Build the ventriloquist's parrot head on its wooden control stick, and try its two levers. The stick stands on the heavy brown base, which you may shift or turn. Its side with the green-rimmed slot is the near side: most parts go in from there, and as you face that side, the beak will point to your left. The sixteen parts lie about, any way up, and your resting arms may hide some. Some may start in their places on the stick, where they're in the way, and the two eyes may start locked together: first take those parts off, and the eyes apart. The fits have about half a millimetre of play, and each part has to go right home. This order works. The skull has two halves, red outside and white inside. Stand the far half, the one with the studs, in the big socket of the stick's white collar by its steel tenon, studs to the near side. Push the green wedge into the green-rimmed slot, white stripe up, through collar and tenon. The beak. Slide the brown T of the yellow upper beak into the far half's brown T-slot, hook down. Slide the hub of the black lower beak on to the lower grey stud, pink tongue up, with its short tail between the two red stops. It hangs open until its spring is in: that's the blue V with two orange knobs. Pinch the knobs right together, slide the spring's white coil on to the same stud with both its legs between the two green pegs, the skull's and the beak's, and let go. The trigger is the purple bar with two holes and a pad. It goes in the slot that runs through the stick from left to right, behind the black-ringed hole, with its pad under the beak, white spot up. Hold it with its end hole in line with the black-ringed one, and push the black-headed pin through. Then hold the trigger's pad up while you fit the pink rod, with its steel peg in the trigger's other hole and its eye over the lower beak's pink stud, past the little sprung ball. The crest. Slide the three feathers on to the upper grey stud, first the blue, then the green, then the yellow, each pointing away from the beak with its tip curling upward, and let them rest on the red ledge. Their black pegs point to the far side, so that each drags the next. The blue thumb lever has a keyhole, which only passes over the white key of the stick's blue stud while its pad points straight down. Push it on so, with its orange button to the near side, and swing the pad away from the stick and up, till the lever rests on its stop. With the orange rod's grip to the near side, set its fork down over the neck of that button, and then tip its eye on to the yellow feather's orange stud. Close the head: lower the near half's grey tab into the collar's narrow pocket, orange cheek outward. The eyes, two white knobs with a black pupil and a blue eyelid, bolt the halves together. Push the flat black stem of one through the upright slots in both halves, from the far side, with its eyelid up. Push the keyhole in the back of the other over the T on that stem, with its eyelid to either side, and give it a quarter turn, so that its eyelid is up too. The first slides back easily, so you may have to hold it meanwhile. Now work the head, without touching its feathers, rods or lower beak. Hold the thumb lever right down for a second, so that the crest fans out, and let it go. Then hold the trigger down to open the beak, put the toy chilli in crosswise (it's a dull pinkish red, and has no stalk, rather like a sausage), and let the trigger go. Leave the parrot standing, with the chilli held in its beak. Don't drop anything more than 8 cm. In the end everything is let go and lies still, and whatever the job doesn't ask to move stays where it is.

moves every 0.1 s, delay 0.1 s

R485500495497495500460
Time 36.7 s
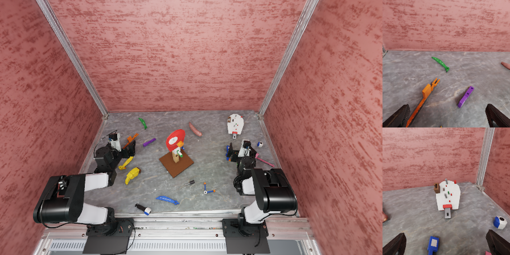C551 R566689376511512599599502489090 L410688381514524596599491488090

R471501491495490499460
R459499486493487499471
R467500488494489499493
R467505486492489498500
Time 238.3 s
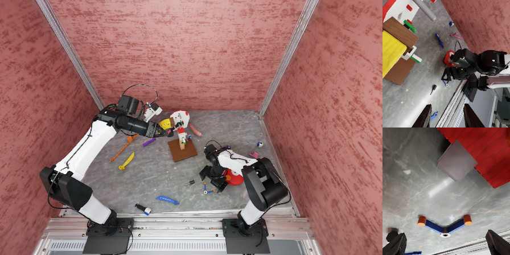C551 R524717329483596480577501436090 L470648361580558511554436445037

R496513498500502501500
R496514498
R496515497
R495512499
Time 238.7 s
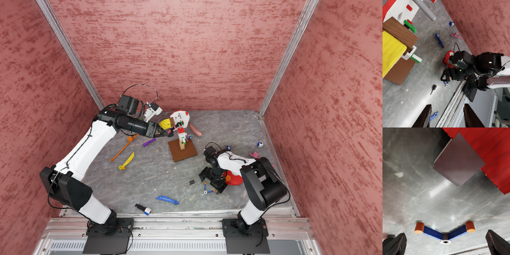C551 R524720328482596481576501435090 L470648361580558511554436445037

R496509499
R497507499
R498506499
R499506498
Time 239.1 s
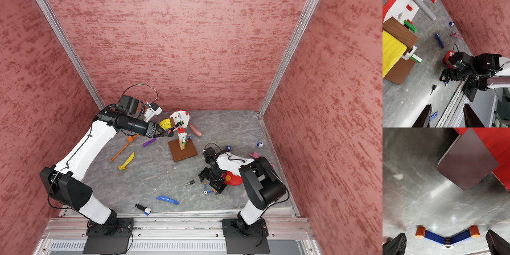C551 R523721328481596482576503435090 L470648361580558511554436445037

R499506498
R499505498
R499503499
R499502499
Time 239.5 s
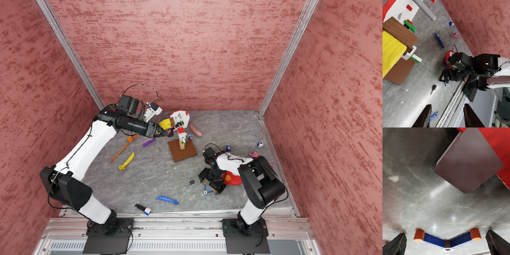C551 R523722328481596481576502434090 L470648361580558511554436445037

R499502499499500499460
R499502499499499499460
R499502501500499500460
R499501503501500501460
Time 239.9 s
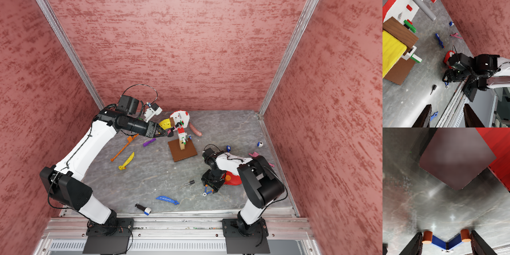C551 R523722326483596479575499434048 L470648361580558511554436445037

R499501504501500501460
R499501504502500501476
R498501505502499501482
R498501506502500501482
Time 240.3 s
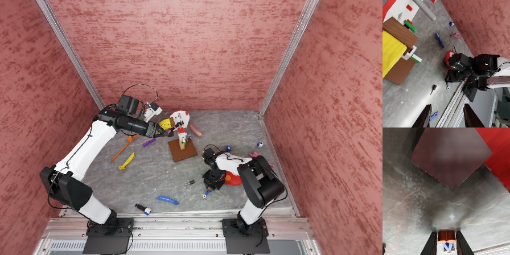C551 R523722326483596478575498434019 L470648361580558511554436445037

R498501505502500501482
R498501505
R498501505
R498501505
R498501505
R498501505
R498501505
R498501505
R498501505
R498488507504500501490
R499475509506500501490
R494464519512500503490
R490455528518500506490
R489458529520500506490
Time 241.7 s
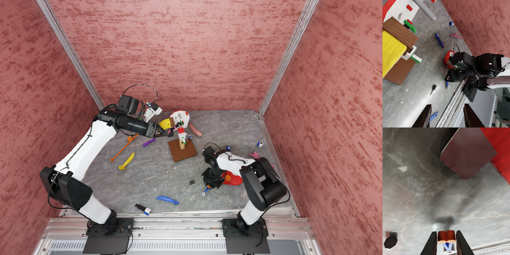C551 R522719328481596481575502434019 L470648361580558511554436445037

R492466525518501505490
R493472525517501504490
R492473528518501504490
R491471529519501505490
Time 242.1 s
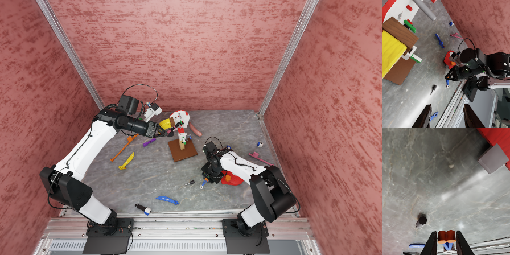C551 R519710335474597498575519436019 L470648361580558511554436445037

R490468529520502506490
R490466529520502506490
R490466528520502506490
R491466527520502506490
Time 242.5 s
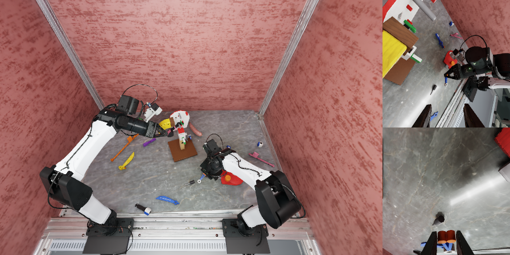C551 R516706340469595510573530439019 L470648361580558511554436445037

R491466527520502506490
R491465527520502506490
R492466527520502506490
R492466526519502506490
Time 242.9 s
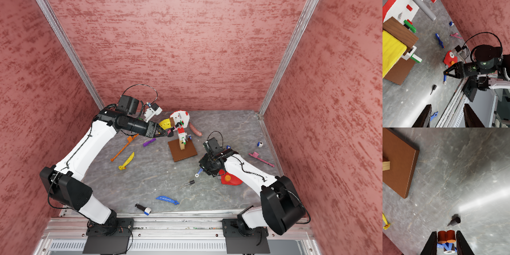C551 R514700346464590524571543444019 L470648361580558511554436445037

R492465526520502507490
R492464525520502507490
R492464524520502507490
R493464523520503507490
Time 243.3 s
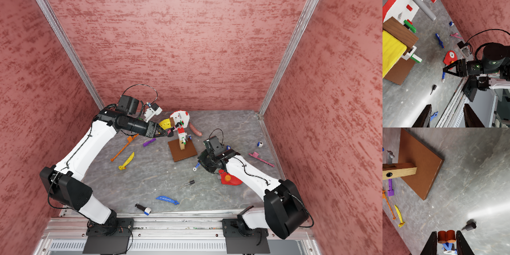C551 R511693352459583537567555451019 L470648361580558511554436445037

R494464522520503507490
R494463523520503507490
R493462523520503507490
R493461523521503508490
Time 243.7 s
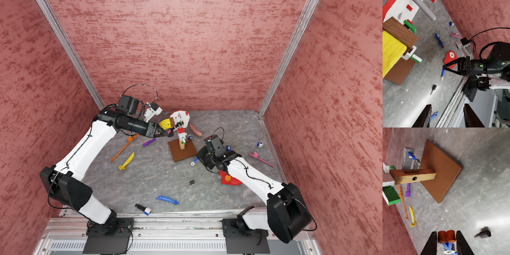C551 R508688357455575548564565458019 L470648361580558511554436445037

R494461522521503508490
R495459522521503508490
R494456522522503508490
R494455521522502508490
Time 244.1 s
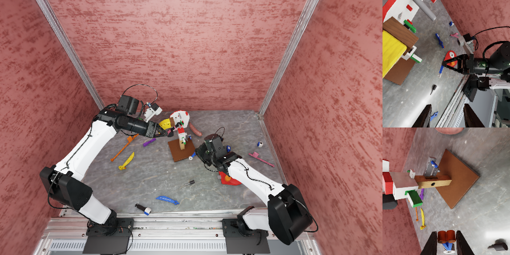C551 R506684361452567556560572465019 L470648361580558511554436445037

R494455520522502508490
R495455520522502508490
R495454520523502508490
R495454519523502508490
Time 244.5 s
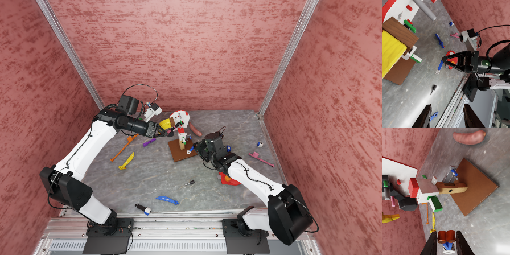C551 R504677366448555566554580476019 L470648361580558511554436445037

R495454518523502508490
R495454517523502508490
R496455517522503508490
R495452520525503509490
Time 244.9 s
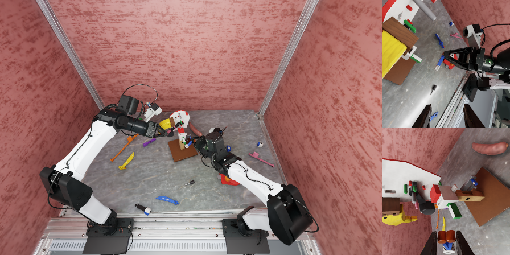C551 R502670370445541573549586488019 L470648361580558511554436445037

R493450523527503510490
R493461525524502507490
R495469524520502505490
R498475519516502503490
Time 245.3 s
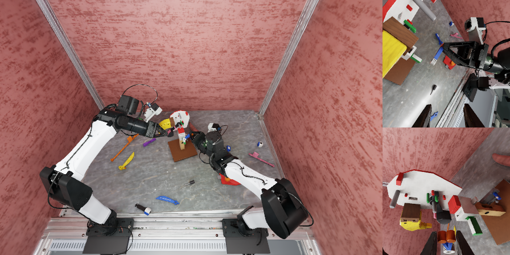C551 R499664376444526578543590501019 L470648361580558511554436445037

R500475517513502503490
R500473515512502503490
R500473515511502503490
R500472516511502503490
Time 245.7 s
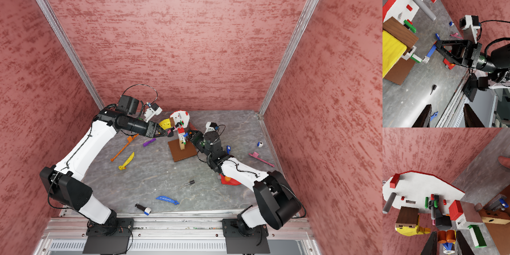C551 R497666379443523579543590505019 L470648361580558511554436445037

R500469516511503503490
R501468517511503503490
R502469515511503503490
R503470513510503503490
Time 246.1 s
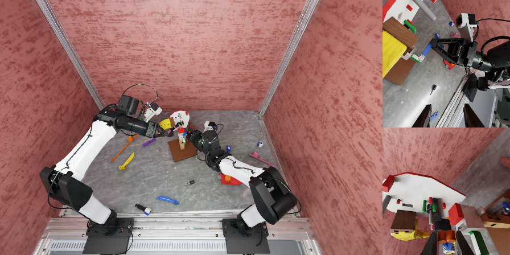C551 R495667382443522579543590506019 L470648361580558511554436445037

R505470511510503502490
R505469510510503502490
R505469510510503503490
R505470509509503503490
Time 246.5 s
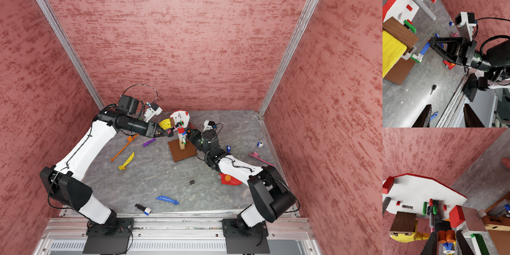C551 R495667382443522579544590507019 L470648361580558511554436445037

R505474508508502503490
R504482504505502501490
R502491501503501501490
R501495499
